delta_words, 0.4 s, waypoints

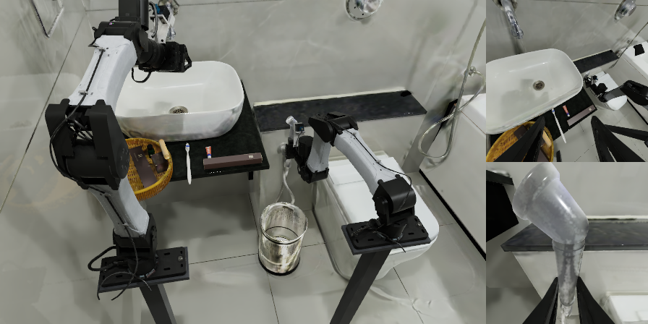R 204 912 1065, -16 18 97, 99 0 16, 26. L -171 434 809, 34 61 72, 94 -16 -31, 67. Camera 773, 0 70 72, 100 0 0

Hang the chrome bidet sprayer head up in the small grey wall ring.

R down 10 near 4 tipaway 2 close 26 L right 0 tipaway 0 open 1
